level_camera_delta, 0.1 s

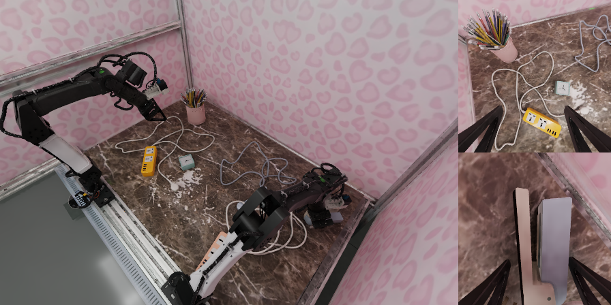R 333 800 395, 32 95 4, 11 0 -99, 89. L -290 593 751, 49 82 30, 53 0 -85, 94. Camera 826, 0 75 66, 100 0 0

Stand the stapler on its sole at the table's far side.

R505505498499499500499 L500500500500500500500
